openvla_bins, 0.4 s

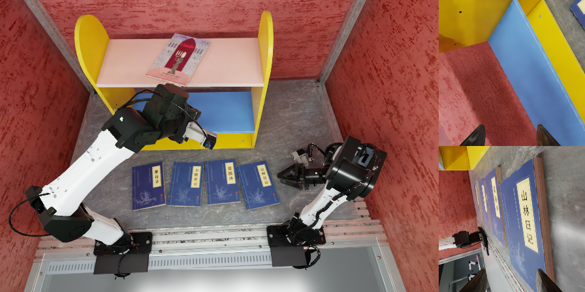R 236 122 904, -88 12 46, 45 49 75, 45. L -74 -81 708, 38 -21 90, -45 81 38, 47. Camera 919, -2 -49 -87

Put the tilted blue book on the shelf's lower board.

129 128 128 128 128 128 125 170 177 172 105 122 167 161
